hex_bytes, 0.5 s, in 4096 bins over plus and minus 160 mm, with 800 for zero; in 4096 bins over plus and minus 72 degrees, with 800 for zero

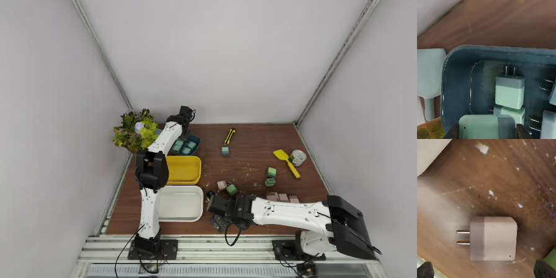R 50 742 171, -19 96 20, 73 0 69, 86. L -188 673 600, -30 82 49, 83 48 -28, 45. Camera 799, -1 77 64, 100 2 0

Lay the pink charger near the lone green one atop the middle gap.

7CB8009688047EC7F90D98268229857EA82B7E7B35
